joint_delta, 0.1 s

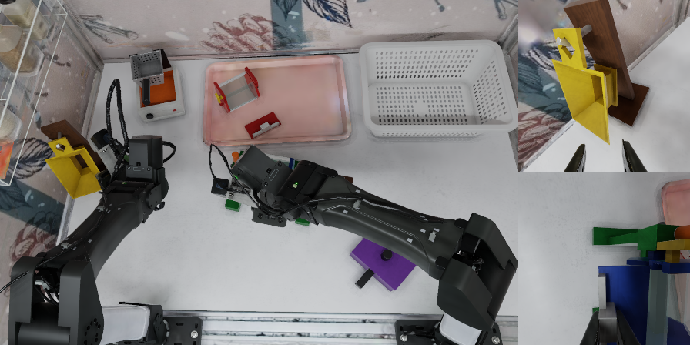R joints 58 108 90 -48 4 -26, 257 66 149, 28 31 -91, 96 -19 23, 14. L joints -4 84 43 -13 -55 -26, 327 418 142, 40 79 -47, 75 -57 -34, 31. Camera -11 7 905, 40 8 -91, 2 -100 -8

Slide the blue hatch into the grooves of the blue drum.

R497486495514509497486 L500500500500500500501
